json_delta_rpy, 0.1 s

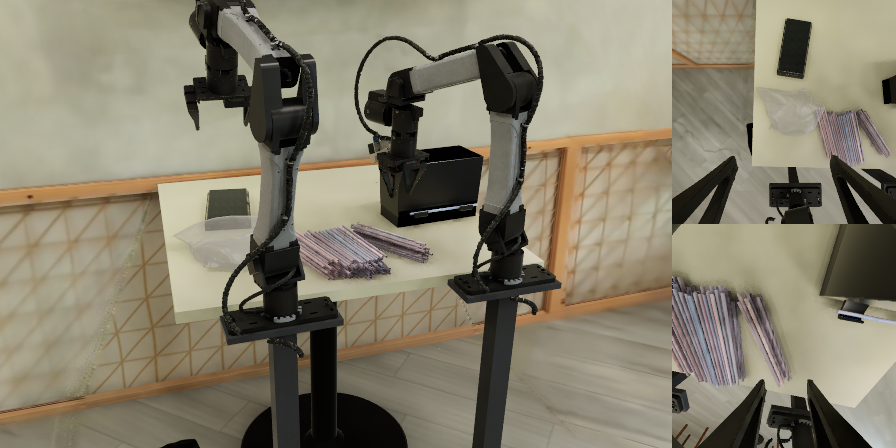R 267 -114 134, 6 1 -100, 25 -97 1, 45. L 275 275 317, 46 0 -89, 0 -100 1, 93. Camera -1004 455 613, 88 -29 -37, -31 -95 0

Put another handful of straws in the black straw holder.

{"right": {"position": {"x": -6.4, "y": 2.7, "z": -12.5}, "rotation": {"roll": -0.3, "pitch": 0.7, "yaw": 2.0}, "grip": 0.53}}
